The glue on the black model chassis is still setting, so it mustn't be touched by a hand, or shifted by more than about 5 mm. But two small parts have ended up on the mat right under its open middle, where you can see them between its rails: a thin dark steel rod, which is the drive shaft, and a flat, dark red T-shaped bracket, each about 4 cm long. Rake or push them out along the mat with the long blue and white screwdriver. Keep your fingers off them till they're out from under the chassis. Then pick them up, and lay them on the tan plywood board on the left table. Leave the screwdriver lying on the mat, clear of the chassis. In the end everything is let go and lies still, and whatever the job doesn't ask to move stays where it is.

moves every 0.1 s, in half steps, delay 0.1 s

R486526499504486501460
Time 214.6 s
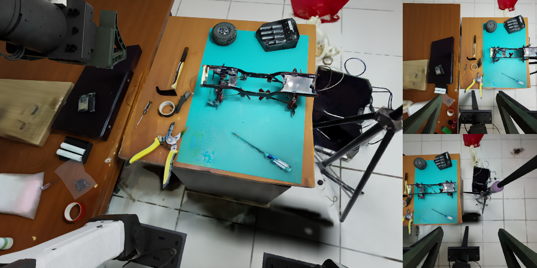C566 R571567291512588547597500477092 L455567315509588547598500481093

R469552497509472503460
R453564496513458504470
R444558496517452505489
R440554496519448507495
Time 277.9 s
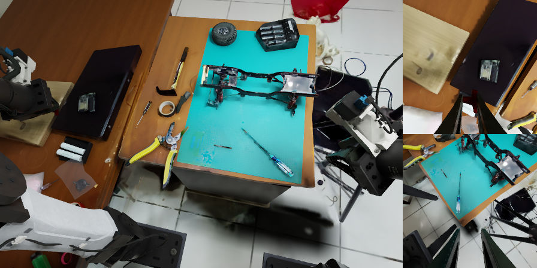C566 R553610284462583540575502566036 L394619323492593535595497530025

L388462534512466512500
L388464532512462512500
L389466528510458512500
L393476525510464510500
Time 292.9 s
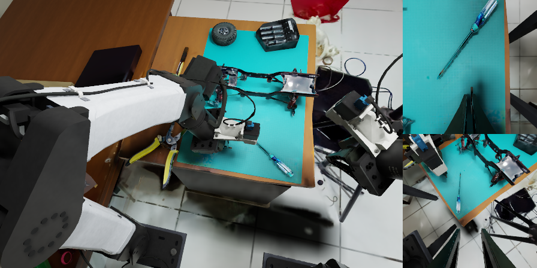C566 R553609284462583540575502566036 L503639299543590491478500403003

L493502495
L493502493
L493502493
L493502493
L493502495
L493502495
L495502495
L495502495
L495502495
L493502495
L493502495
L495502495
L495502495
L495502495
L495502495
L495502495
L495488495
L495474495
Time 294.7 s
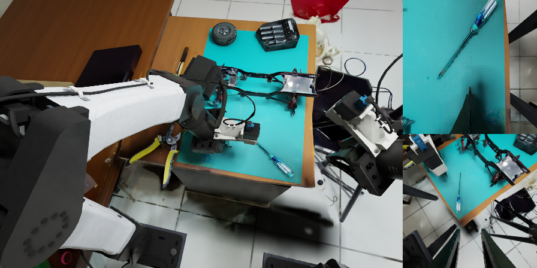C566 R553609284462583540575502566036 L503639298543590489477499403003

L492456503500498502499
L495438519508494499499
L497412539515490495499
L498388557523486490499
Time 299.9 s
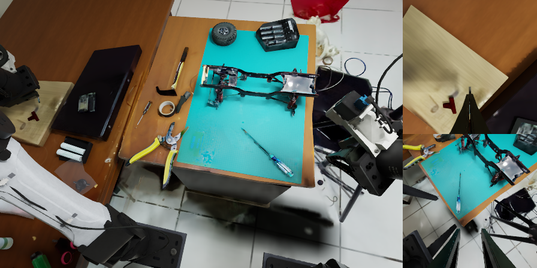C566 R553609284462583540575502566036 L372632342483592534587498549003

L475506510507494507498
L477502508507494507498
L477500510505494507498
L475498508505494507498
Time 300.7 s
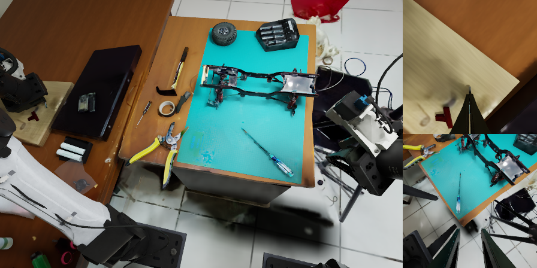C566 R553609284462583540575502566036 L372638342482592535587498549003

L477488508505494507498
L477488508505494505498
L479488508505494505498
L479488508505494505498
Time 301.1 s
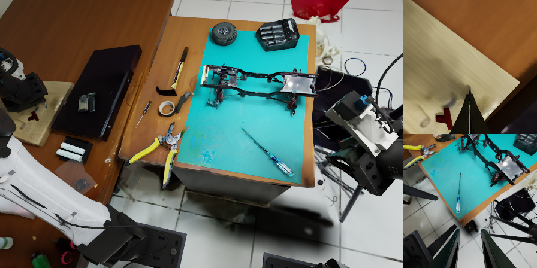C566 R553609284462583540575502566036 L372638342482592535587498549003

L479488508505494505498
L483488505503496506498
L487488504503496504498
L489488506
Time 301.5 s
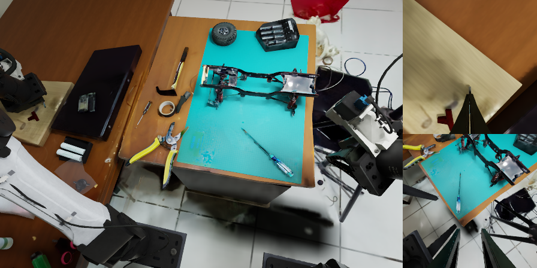C566 R553609284462583540575502566036 L370638342481592535586499551003

L491488508
L495488507
L497492505
L499494504
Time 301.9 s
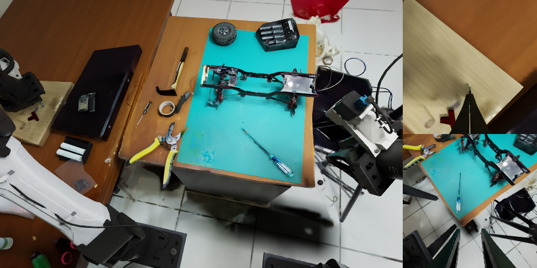C566 R553609284462583540575502566036 L369637342479591535586499552003

L500496502
L500496502
hold
hold
L502498502500502500530
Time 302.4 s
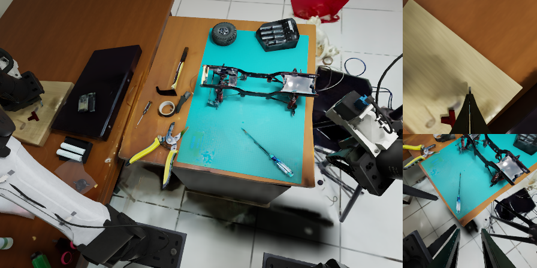C566 R553609284462583540575502566036 L369637343479591536586499552003

L502498502500502500530
L502498500500502500519
hold
hold
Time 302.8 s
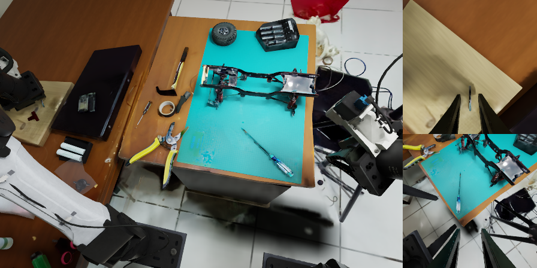C566 R553609284462583540575502566036 L369637343479591536586500551032

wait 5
L502490500
L500480500
L498470502
L495460507
L498450502
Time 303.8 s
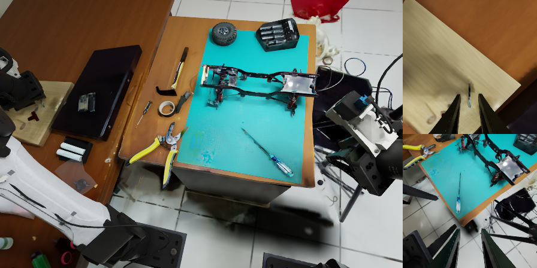C566 R553609284462583540575502566036 L369636342481592534586499551032

L500438500505500505500
L503420495507500507500
L503402495508500509500
L505392493510500508500
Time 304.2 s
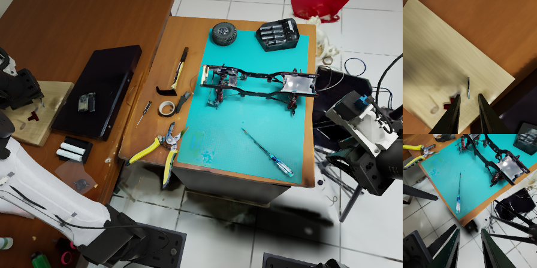C566 R553609284462583540575502566036 L371630340482593532586499551032

L505394493510500508500
L501422496507500507500
L498448500507500507500
L496468501505500505500
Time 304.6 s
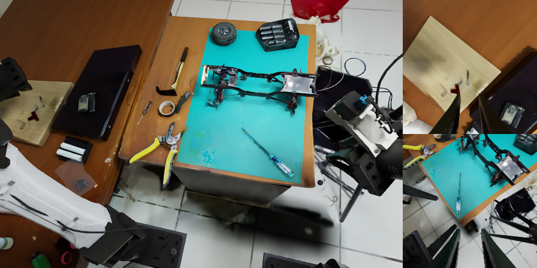C566 R553609284462583540575502566036 L372620339480592534586499551032

L498476498
L498476500
L498476500
L498476500
L498480500
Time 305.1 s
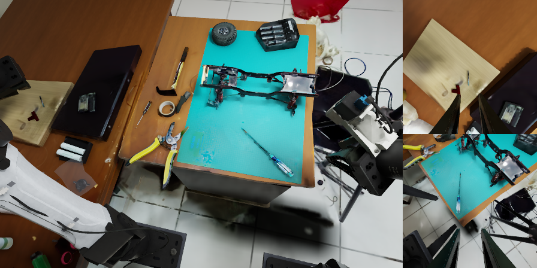C566 R553609284462583540575502566036 L372618339480591535586500551032

L498490500
hold
hold
hold
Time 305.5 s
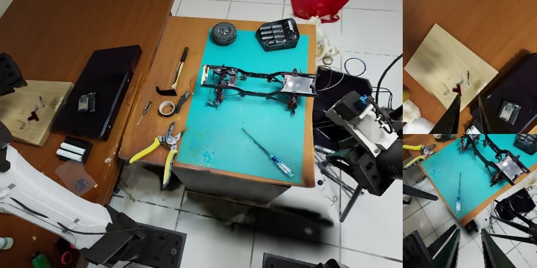C566 R553609284462583540575502566036 L372617339479591536586500551032

hold
hold
hold
hold
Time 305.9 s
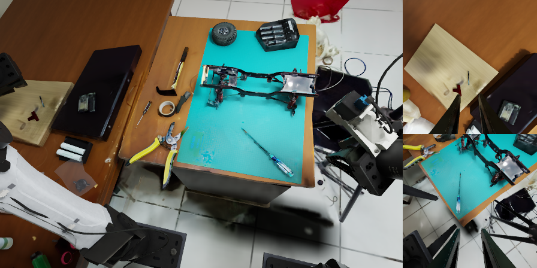C566 R553609284462583540575502566036 L372617339479591536586500551032

hold
hold
hold
hold
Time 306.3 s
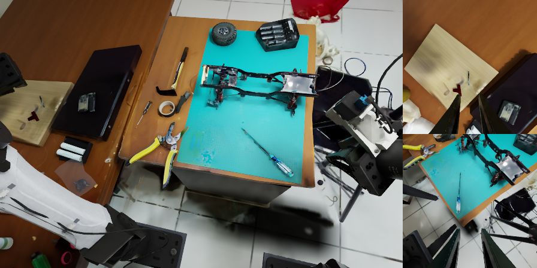C566 R553609284462583540575502566036 L372617339479591536586500551032

hold
hold
hold
hold
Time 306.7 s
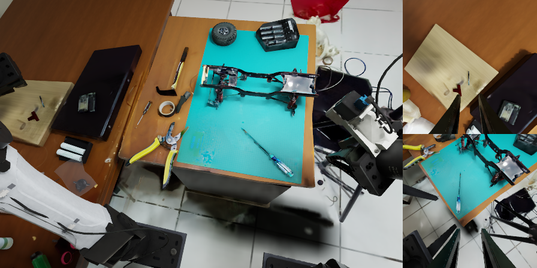C566 R553609284462583540575502566036 L372617339479591536586500551032

done
